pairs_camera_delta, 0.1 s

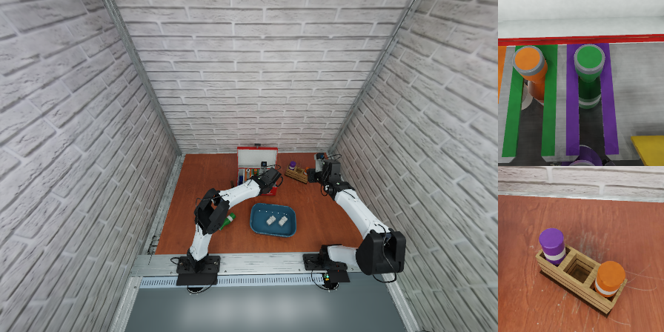R 342 27 867, -5 -27 96, 100 -5 4, 47. L 78 83 931, 0 -10 99, 100 4 0, 23. Camera 906, 0 -63 -77

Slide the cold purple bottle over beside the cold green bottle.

R: position x=+0 y=+0 z=+0 rotation rx=+0.1 ry=-0.1 rz=-0.1 grip=+1 | L: position x=+7 y=+3 z=+4 rotation rx=-0.2 ry=+0.9 rz=-0.7 grip=-23
